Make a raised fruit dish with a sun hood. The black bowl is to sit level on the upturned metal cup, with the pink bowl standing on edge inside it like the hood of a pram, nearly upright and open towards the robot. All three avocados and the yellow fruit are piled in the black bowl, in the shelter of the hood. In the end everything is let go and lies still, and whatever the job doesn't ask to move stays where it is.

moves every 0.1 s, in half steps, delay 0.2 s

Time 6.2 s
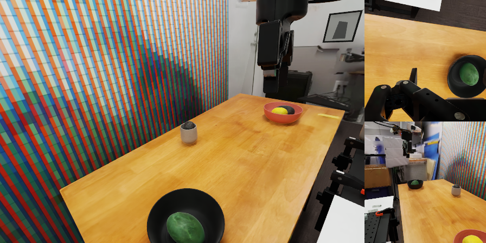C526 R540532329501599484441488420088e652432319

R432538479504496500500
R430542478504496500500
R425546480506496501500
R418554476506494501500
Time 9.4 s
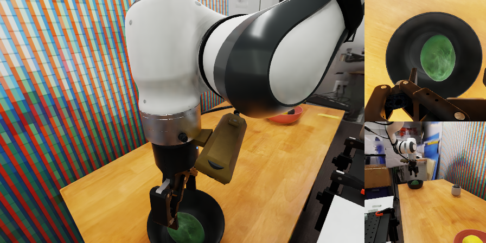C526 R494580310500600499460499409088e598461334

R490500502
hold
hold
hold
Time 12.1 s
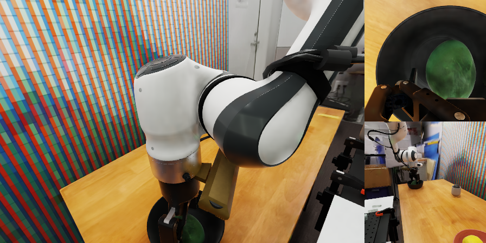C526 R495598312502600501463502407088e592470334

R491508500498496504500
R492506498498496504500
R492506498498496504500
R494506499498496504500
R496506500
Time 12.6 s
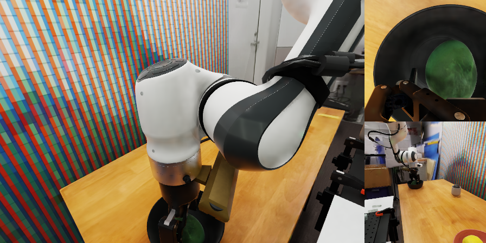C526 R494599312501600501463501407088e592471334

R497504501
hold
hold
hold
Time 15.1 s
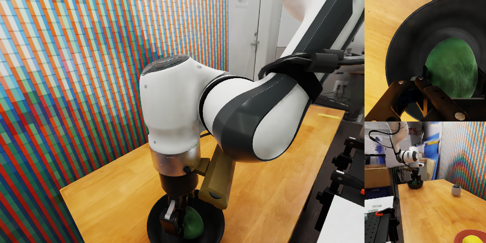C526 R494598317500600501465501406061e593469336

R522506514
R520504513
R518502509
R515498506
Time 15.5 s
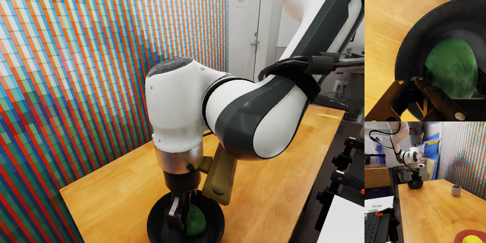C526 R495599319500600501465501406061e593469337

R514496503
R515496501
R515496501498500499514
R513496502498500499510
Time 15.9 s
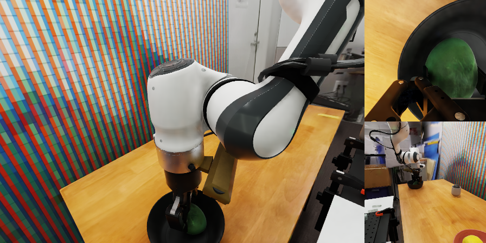C526 R496599320500600501465501406061e593469337

R509498500498500499510
R505498498
R500500496
R498500495
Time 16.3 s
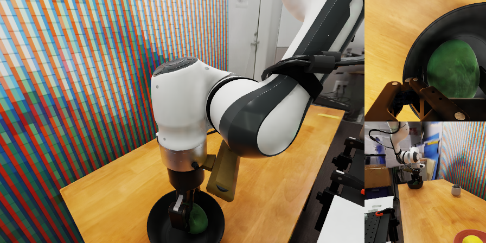C526 R497599320500600501465501406071e594468338

R498500495
R497500496
hold
hold
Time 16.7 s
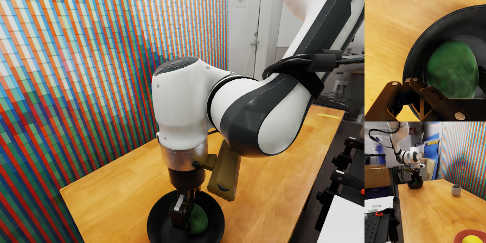C526 R497599320500600500465500406071e594467338

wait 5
R498476499
R498450499
R504410509500504500500
R515378519503506499500
R535398545505514496500
R558432566504520493500
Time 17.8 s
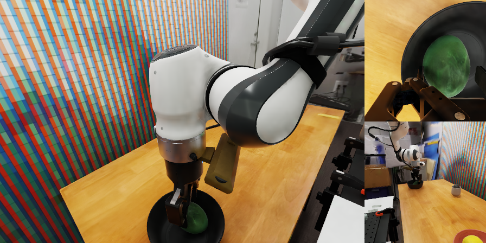C526 R495590320498600499464498407071e597464338

R574470579504526493500
R564494564504522493500
R563502566504526493500
R561500565505528496500
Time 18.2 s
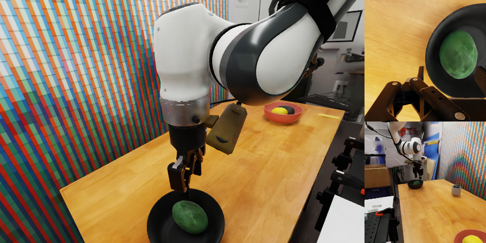C526 R501581330501600499456500410071e604456339

R562496572505532496500
R550494560504528497500
R551492562505528498460
R552492565504530500460
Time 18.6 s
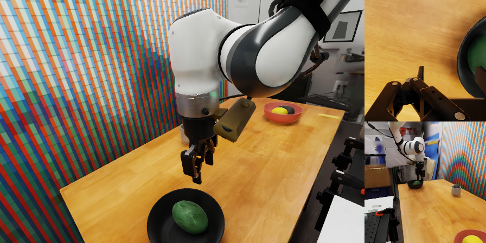C526 R509582340504600499446501416071e607453341

R559494573505534498460
R549494559503528499470
R550494560503528499480
R551494562504530497489
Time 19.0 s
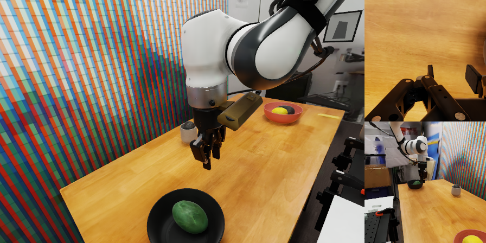C526 R515582350505600499436503423039e611451343

R557494572505534498500
R547494558505528498500
R549494559505528498500
R551494562504530497500
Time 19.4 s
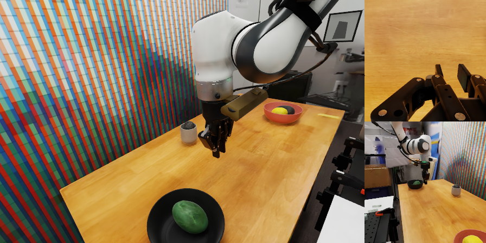C526 R522582360506600499427504432028e614449345

R557494569504534497500
R545494557503528499500
R546494560504528500500
R549494561505530498500
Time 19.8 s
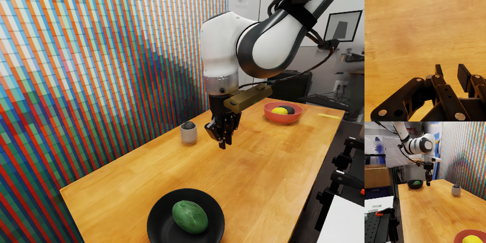C526 R529582370508600499419505441028e617447346

R555494569504534497500
R544494554504528497500
R547494558504528497500
R549494561504530497500
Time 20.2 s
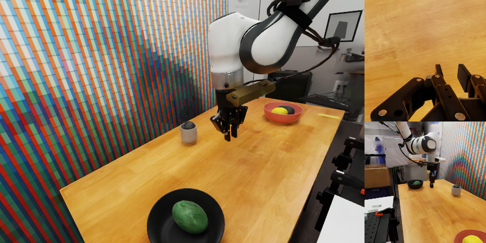C526 R535582380508600498413507452028e620446348

R555494569504534497500
R546494555504528497500
R548494556504528497500
R549494559503530495500
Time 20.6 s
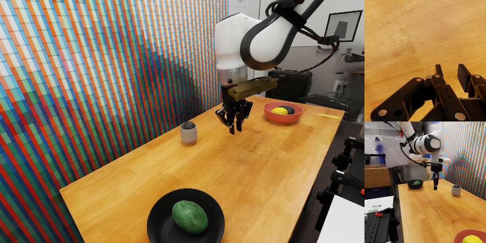C526 R542582390509600498407508463028e622445350

R554494566503534495500
R545494552503528495500
R548492556503528495500
R550492560501530494500
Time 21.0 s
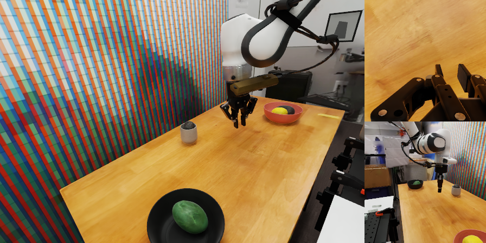C526 R548582400509600498404509475028e623445352

R556492567501534494500
R544492554501528494500
R544492559501528494500
R543492560501530494500
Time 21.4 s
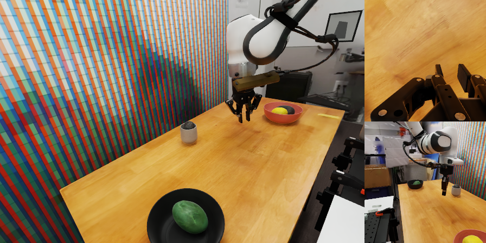C526 R556582409510599497401510487028e625445354

R547492571502534492500
R535494558501528494500
R535496563499528493500
R538500567499530493500
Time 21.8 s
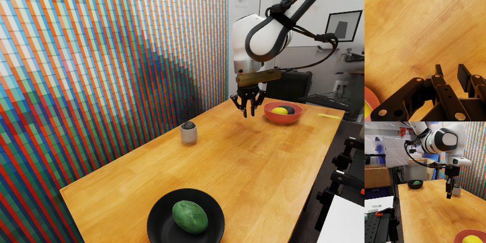C526 R563581419511599497401511499028e627445356

R541502577500534491500
R532506564499528493500
R533508567499528493500
R535508572499530493500
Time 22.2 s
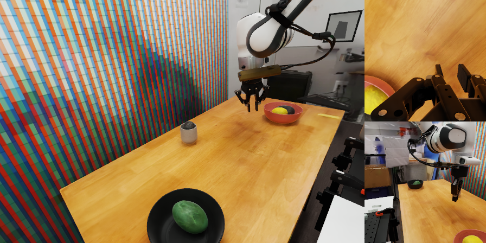C526 R570580428511599495401512511028e628446359

R540506579500534491500
R531506567499528493500
R532506568499528493500
R535506572499530493500
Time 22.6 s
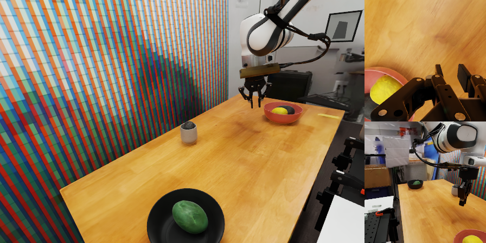C526 R576580438512599494404513523028e628448362

R541506582500534491500
R532506568500528491500
R533508571500530491500
R534508574497532492500
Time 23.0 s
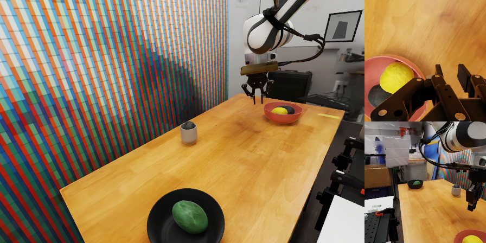C526 R583579447512599493407514535028e628450366

R539508578497532492500
R531508570499528493500
R530508565499526493500
R524508555499524493500
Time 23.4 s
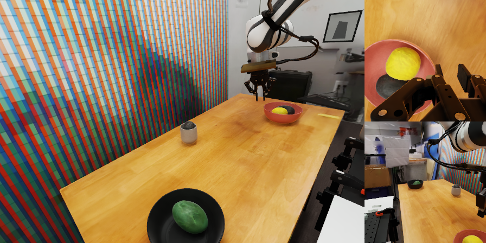C526 R589579457513599491413515546028e628453371

R519506550499522493500
R516506544499520493500
R514506539499518493500
R512506533499516493500
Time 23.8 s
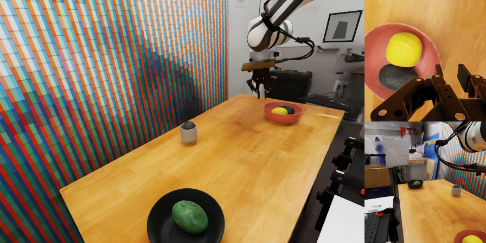C526 R593580463513599491417516553028e629456374

R510506530499514493500
R509506527498512495500
R509506527498512495500
R510506528498514495500
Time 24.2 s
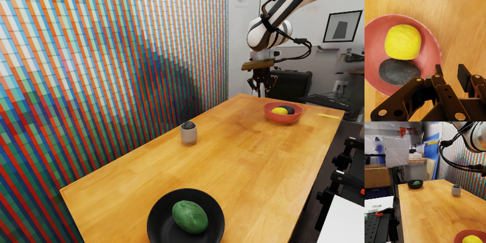C526 R595580467513599490419516556028e629458376

R509504522499512493500
R504504518499510493500
R501504512498508495500
R499504511498508495500
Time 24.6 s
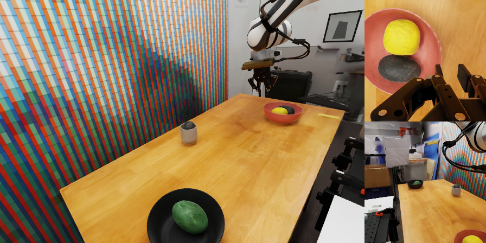C526 R596580469513599490421516558028e629459377

R500504509498508495500
R500504509498508495500
R502504510498506495500
R501504507
